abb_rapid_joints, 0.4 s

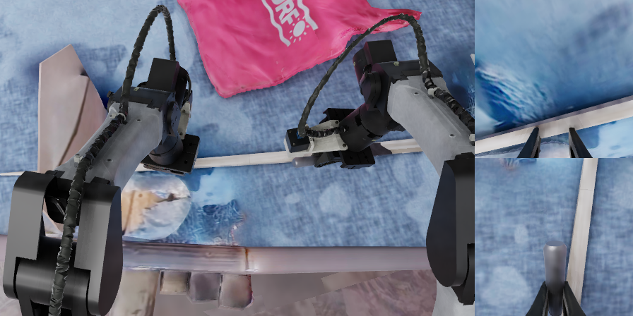R joints 3 122 92 -60 -26 -97, 399 -129 52, -2 44 -90, 98 17 6, 15. L joints -13 122 88 -49 1 3, 415 127 20, 11 -4 -99, -27 -96 1, 30. Camera 56 31 815, 42 -2 -91, -5 -100 0
T_ROB_R: MoveAbsJ [3.3,122.4,92.2,-59.7,-25.9,-97.4], vmax, fine, tool0;
T_ROB_R: g_MoveTo 15.2;
T_ROB_L: MoveAbsJ [-13.0,122.2,88.1,-48.9,0.7,2.7], vmax, fine, tool0;
T_ROB_L: g_MoveTo 30.2;

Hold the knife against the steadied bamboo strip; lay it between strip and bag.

T_ROB_R: MoveAbsJ [5.6,123.2,91.6,-58.4,-27.0,-94.2], vmax, fine, tool0;
T_ROB_R: g_MoveTo 0.0;
T_ROB_L: MoveAbsJ [-13.5,124.7,89.6,-50.1,0.4,3.5], vmax, fine, tool0;
T_ROB_L: g_MoveTo 30.1;
